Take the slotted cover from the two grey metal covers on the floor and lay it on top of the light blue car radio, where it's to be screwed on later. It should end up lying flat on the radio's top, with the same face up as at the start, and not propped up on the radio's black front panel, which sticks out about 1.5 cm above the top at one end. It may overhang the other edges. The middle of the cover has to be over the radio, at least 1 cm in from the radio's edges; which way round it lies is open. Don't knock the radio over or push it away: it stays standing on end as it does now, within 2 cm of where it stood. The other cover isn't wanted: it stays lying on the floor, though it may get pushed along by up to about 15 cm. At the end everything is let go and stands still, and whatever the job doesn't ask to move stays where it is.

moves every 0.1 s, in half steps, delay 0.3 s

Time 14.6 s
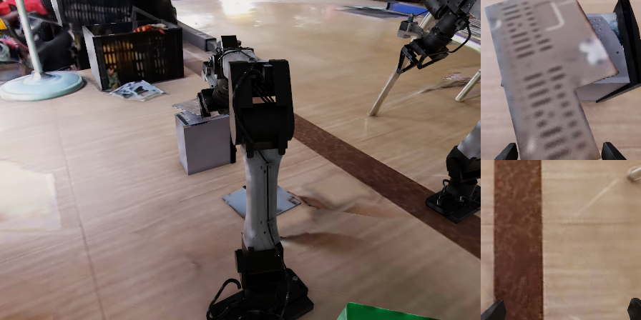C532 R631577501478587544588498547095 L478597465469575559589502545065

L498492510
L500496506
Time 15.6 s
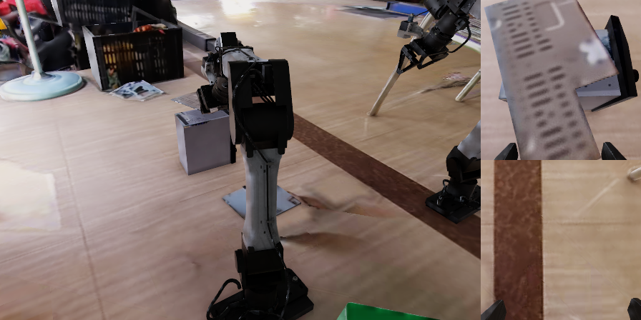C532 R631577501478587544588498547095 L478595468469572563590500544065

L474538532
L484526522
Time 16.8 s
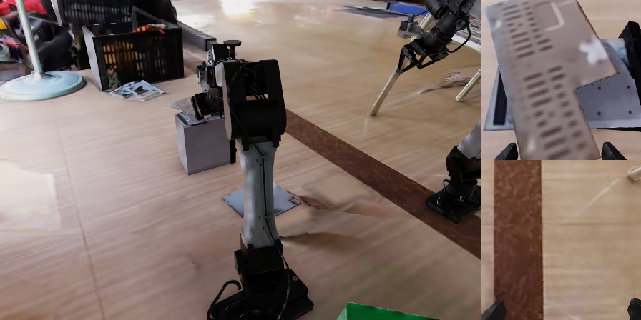C532 R631577501478587544588498547095 L472603475469571564590499544065

L500526492
L500524492
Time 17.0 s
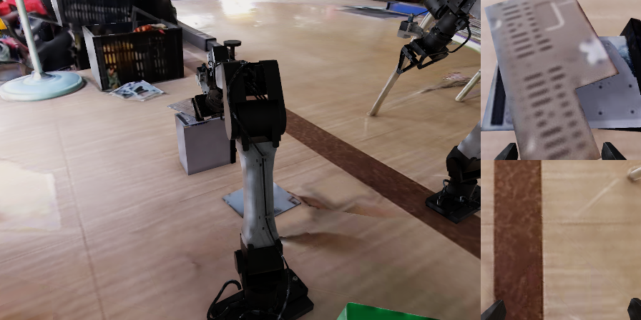C532 R631577501478587544588498547095 L472604476469570564590499544065

L500522490
L500524490
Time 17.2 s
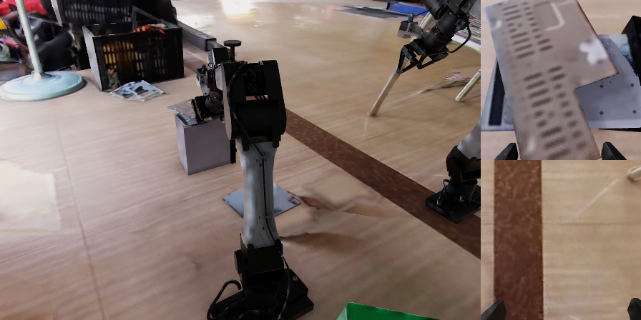C532 R631577501478587544588498547095 L472605476469570564590499544065

L500524488494502500490
L502522488
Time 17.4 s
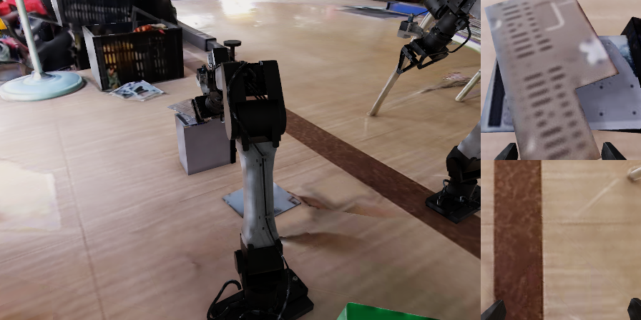C532 R631577501478587544588498547095 L472605476469570564590499544065

L502518490
L502506494
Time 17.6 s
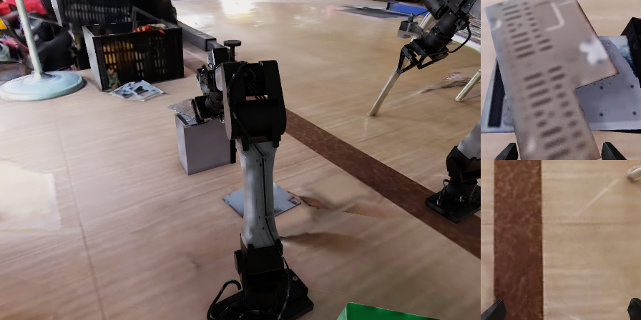C532 R631577501478587544588498547095 L472605476469570564590499544065

hold
hold
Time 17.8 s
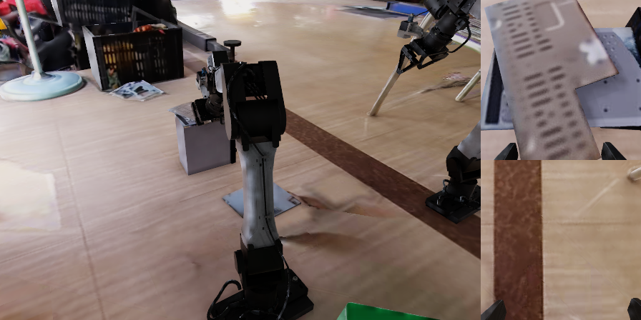C532 R631577501478587544588498547095 L472608475470572563590500544065

L500498498500500500515
L500498498500500500515
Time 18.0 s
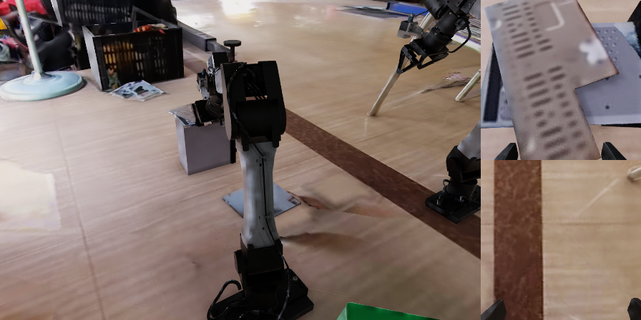C532 R631577501478587544588498547095 L472608475470572563590500544065

L500498498500500500513
L500502496
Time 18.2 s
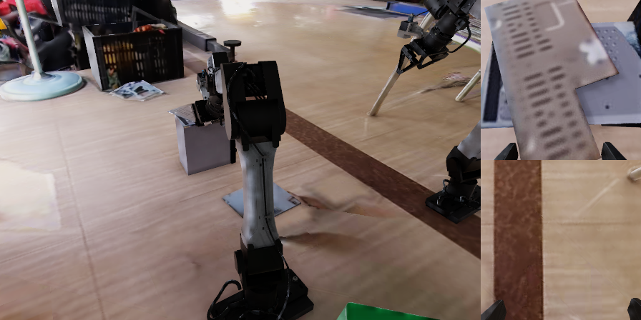C532 R631577501478587544588498547095 L472608475470572563590500544065

L502502494
L502502494
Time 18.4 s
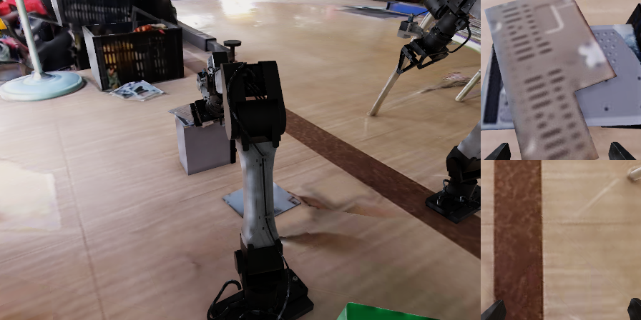C532 R631577501478587544588498547095 L472607475469571564590500543076

L502494494
L502486494
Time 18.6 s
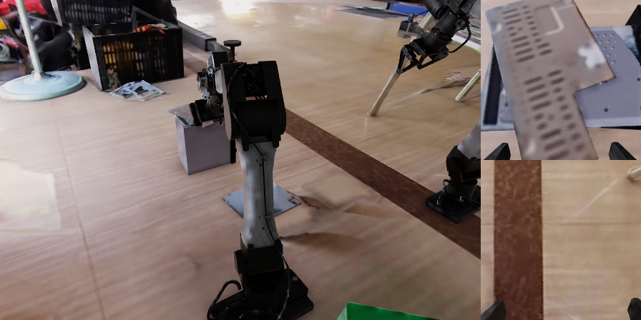C532 R631577501478587544588498547095 L472607475469571564590500544076

L502466492
L502446492
L506414486502500500518
L510398478502500500518
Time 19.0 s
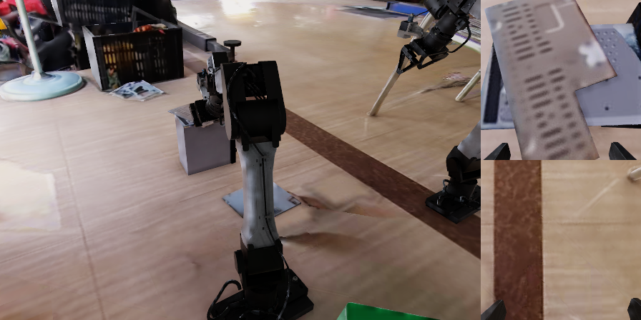C532 R631577501478587544588498547095 L473608474470572562590500544076

L516408466500500500510
L520422460
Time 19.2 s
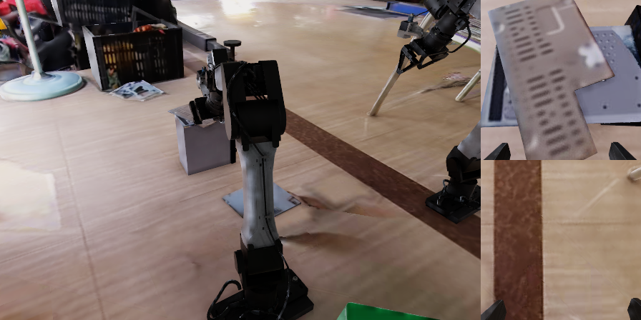C532 R631577501478587544588498547095 L472603475470571563590500544083

L520452460
L518472466494498498500
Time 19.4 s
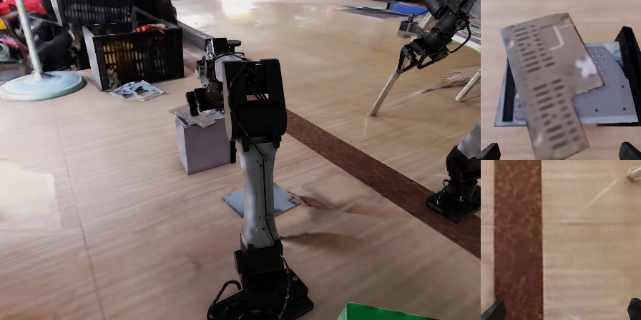C532 R631577501478587544588498547095 L473594474469570565590499544092

L512486478494498498500
L510488486
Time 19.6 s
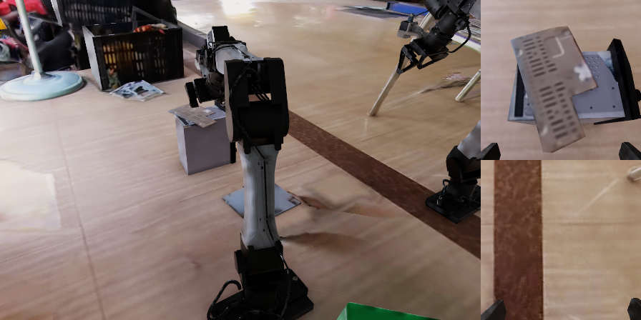C532 R631577501478587544588498547095 L473590471469569565590499544092

L508486492
L506484496
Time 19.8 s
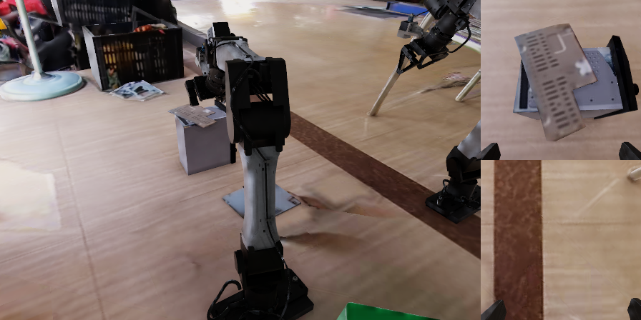C532 R631577501478587544588498547095 L474589469470571563590500543092

L506482498
L506482500
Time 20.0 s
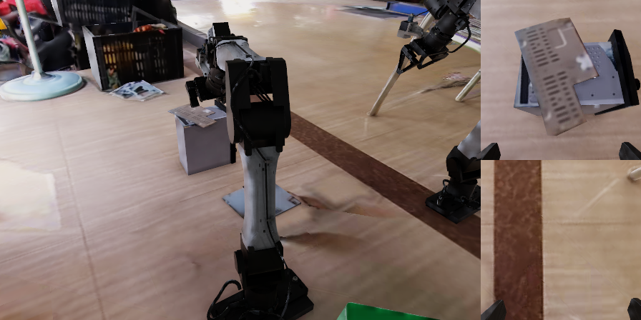C532 R631577501478587544588498547095 L474590468470572562590500543092

L506484500
L504492498
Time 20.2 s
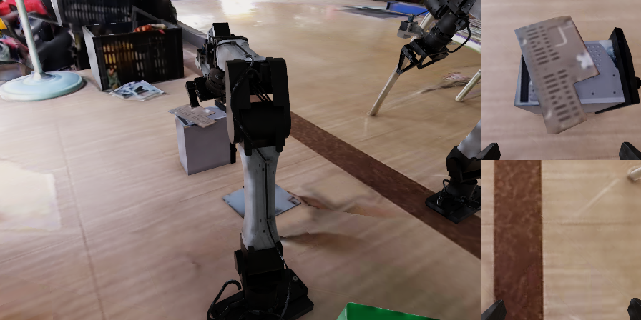C532 R631577501478587544588498547095 L474590468470572562590500544092

hold
hold
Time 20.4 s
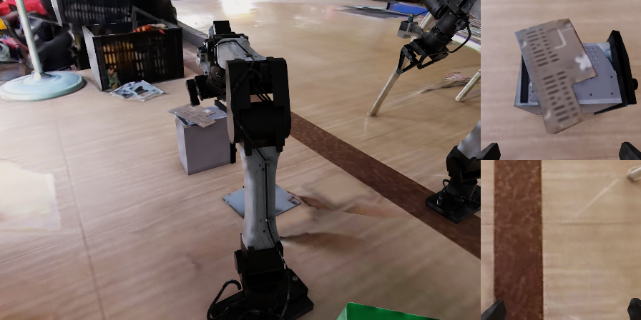C532 R631577501478587544588498547095 L475588468470571563590500544092

hold
hold
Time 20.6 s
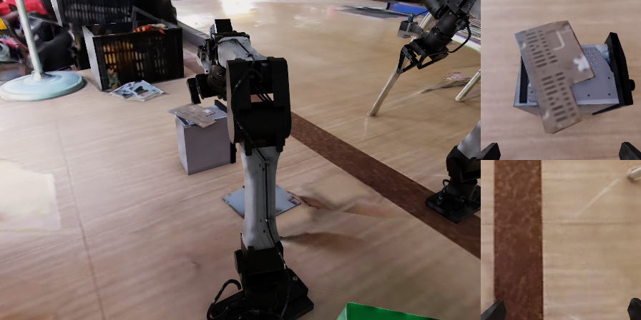C532 R631577501478587544588498547095 L475588468469572563590500544092

hold
hold
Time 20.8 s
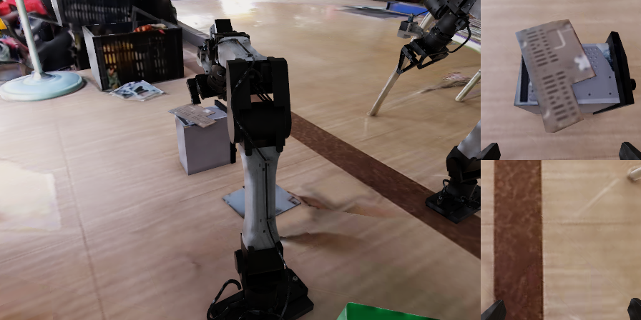C532 R631577501478587544588498547095 L475588468469572562590500544092

hold
hold
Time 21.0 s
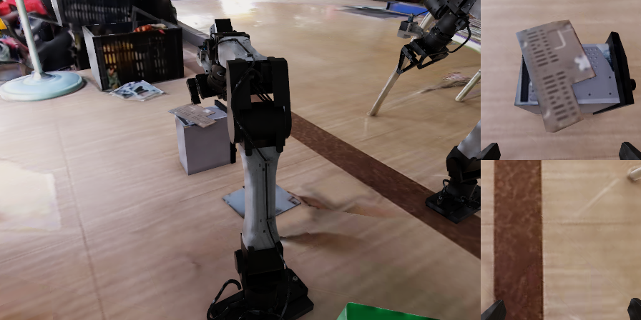C532 R631577501478587544588498547095 L475588468469572563590500544092

hold
hold
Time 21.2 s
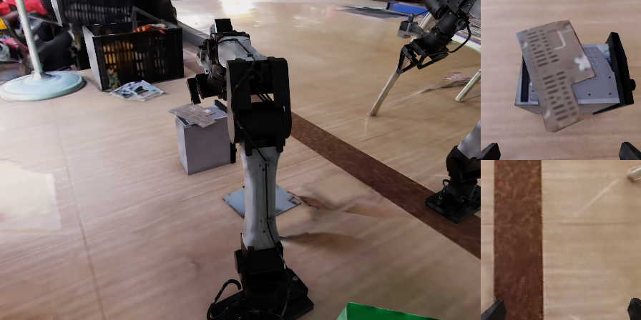C532 R631577501478587544588498547095 L475588468469572563590500544092

hold
hold
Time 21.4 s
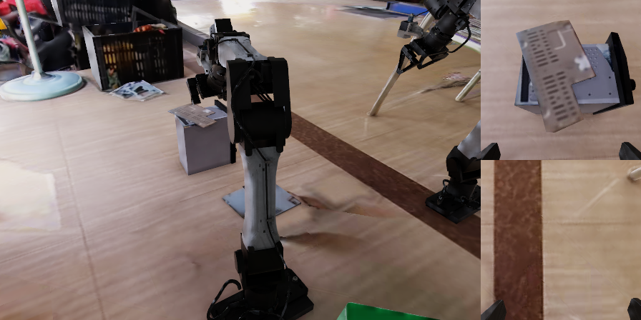C532 R631577501478587544588498547095 L475588468469572563590500544092

hold
hold
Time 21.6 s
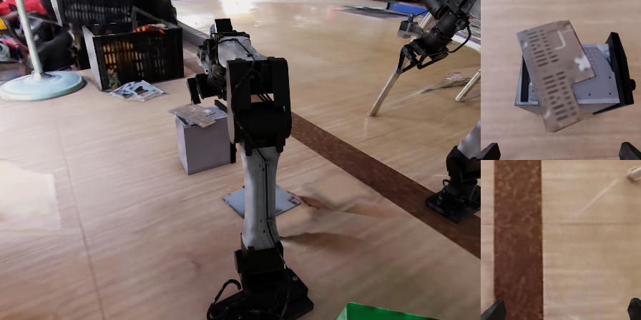C532 R631577501478587544588498547095 L475588468469572563590500544092

hold
hold
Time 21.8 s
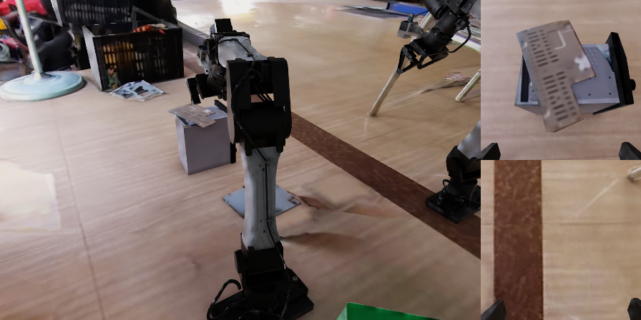C532 R631577501478587544588498547095 L475588468469572563590500544092

done
